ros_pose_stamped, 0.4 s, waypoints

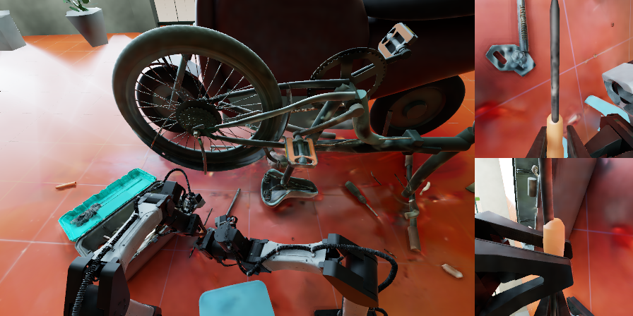R 221 174 151, 33 83 -44, -14 -42 -90, 6. L 263 160 150, -1 -59 -81, -31 -77 56, 18. Camera -79 33 887, 69 -1 -72, -4 -100 -2
right_pose: {position: {x: 0.2208, y: 0.1735, z: 0.1508}, orientation: {x: -0.836, y: 0.150, z: -0.107, w: 0.516}}
right_gripper: {position: 0.0057}
left_pose: {position: {x: 0.2632, y: 0.1598, z: 0.1502}, orientation: {x: 0.939, y: -0.152, z: 0.044, w: 0.305}}
left_gripper: {position: 0.0183}

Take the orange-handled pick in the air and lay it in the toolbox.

right_pose: {position: {x: 0.2207, y: 0.1738, z: 0.1509}, orientation: {x: -0.836, y: 0.150, z: -0.107, w: 0.516}}
right_gripper: {position: 0.0000}
left_pose: {position: {x: 0.2666, y: 0.1599, z: 0.1460}, orientation: {x: 0.940, y: -0.149, z: 0.038, w: 0.304}}
left_gripper: {position: 0.0000}
